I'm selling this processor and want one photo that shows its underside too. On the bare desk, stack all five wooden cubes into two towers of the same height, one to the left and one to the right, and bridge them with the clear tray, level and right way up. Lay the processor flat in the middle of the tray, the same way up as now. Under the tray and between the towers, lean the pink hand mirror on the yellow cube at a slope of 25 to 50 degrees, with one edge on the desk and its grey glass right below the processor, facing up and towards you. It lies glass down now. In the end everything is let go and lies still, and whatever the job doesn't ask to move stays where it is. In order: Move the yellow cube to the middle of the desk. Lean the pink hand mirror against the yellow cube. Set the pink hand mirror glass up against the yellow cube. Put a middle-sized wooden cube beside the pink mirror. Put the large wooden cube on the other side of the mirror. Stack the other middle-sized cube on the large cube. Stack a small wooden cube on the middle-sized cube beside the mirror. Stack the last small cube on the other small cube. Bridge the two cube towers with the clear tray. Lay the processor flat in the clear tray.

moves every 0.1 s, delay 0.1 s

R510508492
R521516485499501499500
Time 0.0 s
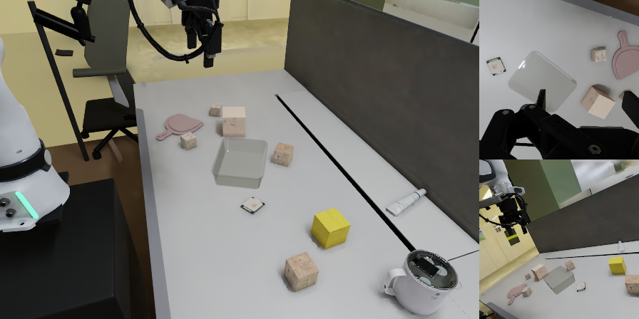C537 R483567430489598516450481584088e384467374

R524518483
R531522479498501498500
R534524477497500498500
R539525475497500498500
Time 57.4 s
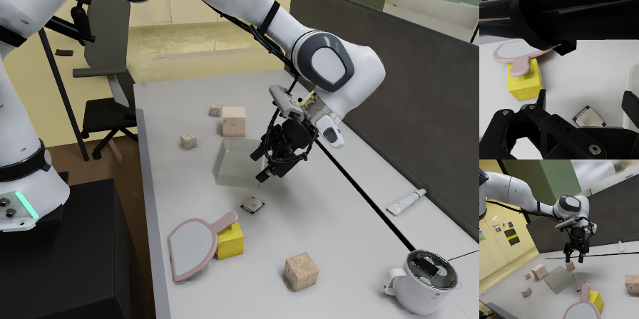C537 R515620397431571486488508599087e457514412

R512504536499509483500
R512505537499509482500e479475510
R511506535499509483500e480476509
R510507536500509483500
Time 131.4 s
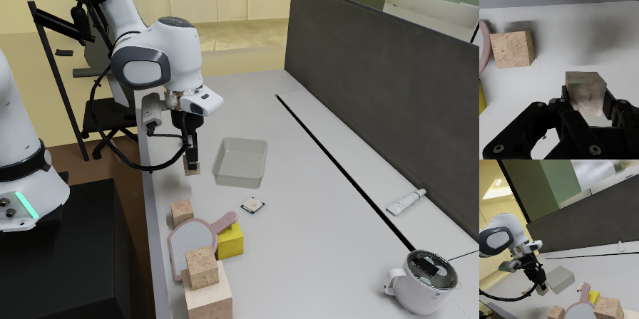C537 R476629411498600500476500597041e414471392

R498494460500495499490
R498495455500495499490
R499495463501496499490
R499498465501496498490
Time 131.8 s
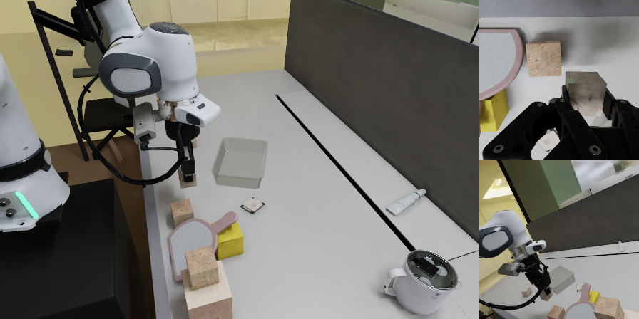C537 R475629399498600500472500596041e413470387

R500500468501496498490
R500502470501496499490
R501502473501497499490
R502502478
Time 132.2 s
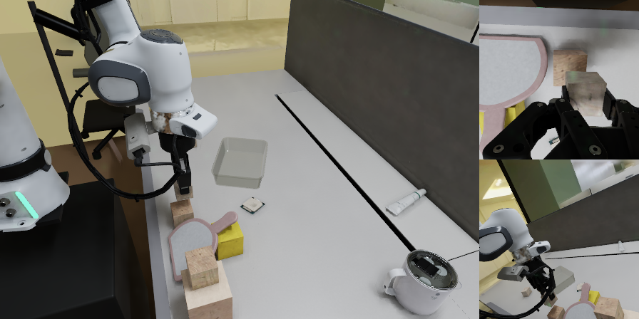C537 R474629389498600501468499595041e413470384

R503505485
R503509491
R504511495
R504513496
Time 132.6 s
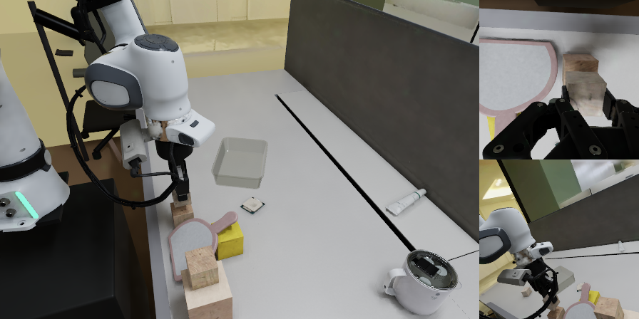C537 R473630385499600502467498594041e414470384

R506513496
R507513496
R509512497
R510509497
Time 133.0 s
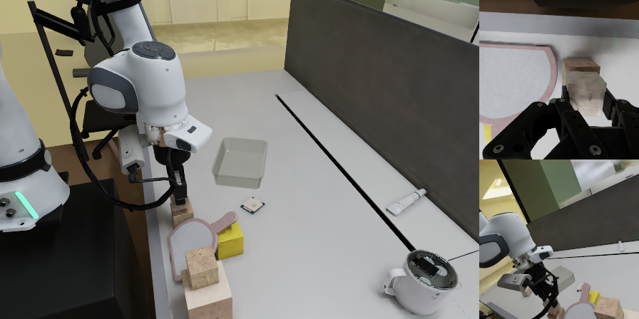C537 R472633385499600502467498594041e417471387

R510506498
R510503498
R510502498
R510501499
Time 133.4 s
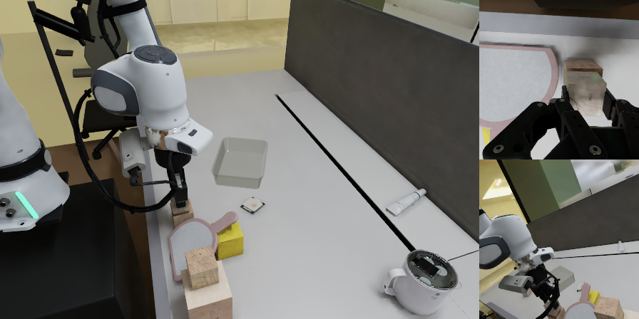C537 R472635385499600501466498594041e420472388

R509502499
R508502499
R505502499
R503501499
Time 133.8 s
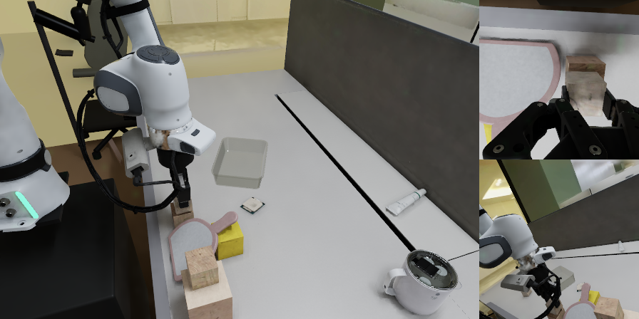C537 R474635385499600501467499594041e420472389

hold
hold
hold
hold
